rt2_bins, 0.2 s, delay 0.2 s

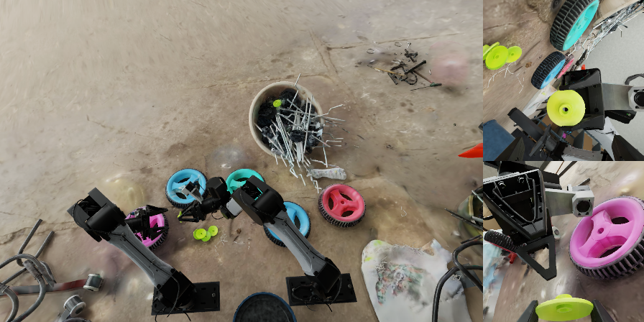R 298 254 166, -22 95 -24, 71 -1 -70, 43. L 281 316 181, 29 -89 -34, 64 -8 76, 73. Camera -130 34 1160, 56 -2 -83, -6 -100 -1

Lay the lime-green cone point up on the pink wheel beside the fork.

0 128 128 127 127 127 128 153 128 129 127 128 127 128 55
